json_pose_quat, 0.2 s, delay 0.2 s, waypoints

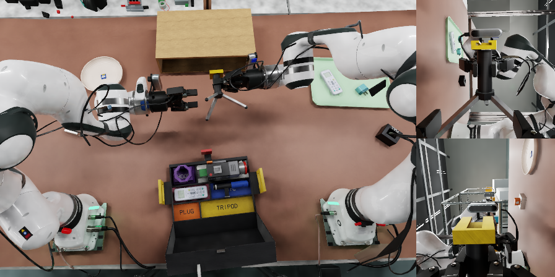R 434 -19 246, -14 99 0, 0 0 -100, 27. L 379 49 239, 8 -100 -3, -2 -3 100, 90. Camera -57 17 1048, 33 0 -94, -2 -100 0
{"right": {"position": [0.434, -0.019, 0.246], "rotation": [0.707, -0.704, -0.050, 0.046], "gripper": 0.027}, "left": {"position": [0.379, 0.049, 0.239], "rotation": [0.696, 0.717, 0.021, 0.035], "gripper": 0.090}}

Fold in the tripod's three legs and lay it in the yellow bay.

{"right": {"rotation": [0.707, -0.704, -0.048, 0.046], "gripper": 0.000}, "left": {"position": [0.380, 0.045, 0.246], "rotation": [0.703, 0.710, 0.028, 0.024]}}
